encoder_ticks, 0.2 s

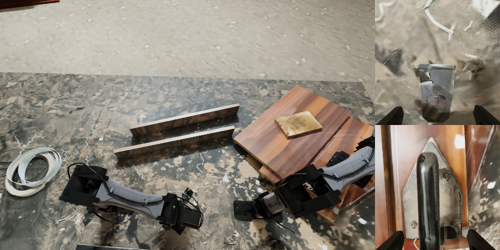R joints -65 81 79 -72 4 -21, 117 -582 190, 6 -27 -96, -70 -70 15, 72. L joints -100 96 60 -54 0 -66, -43 39 35, 1 0 -100, -56 -83 -1, 80. Camera -116 -23 897, 51 2 -86, 4 -100 0
1310,2965,2946,1229,2095,1804,72,907,3136,2727,1435,2048,1297,80

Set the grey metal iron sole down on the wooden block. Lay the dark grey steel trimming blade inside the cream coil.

1299,2958,2914,1293,2054,1782,64,903,3146,2709,1461,2055,1321,80
